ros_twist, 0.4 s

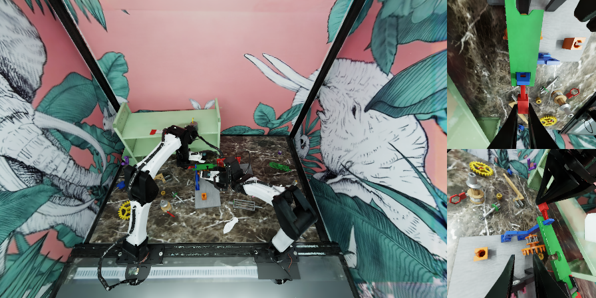R 323 15 132, 32 79 -52, 91 -10 40, 25. L 375 135 152, -2 5 -100, -99 -13 1, 13. Camera -106 -46 891, 63 -2 -77, -1 -100 2

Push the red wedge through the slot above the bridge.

right_twist: {linear: {x: 0.000, y: 0.000, z: 0.000}, angular: {x: 0.00, y: 0.00, z: 0.00}}
right_gripper: {position: 0.026}
left_twist: {linear: {x: 0.000, y: -0.011, z: 0.000}, angular: {x: -0.02, y: -0.01, z: 0.00}}
left_gripper: {position: 0.010}
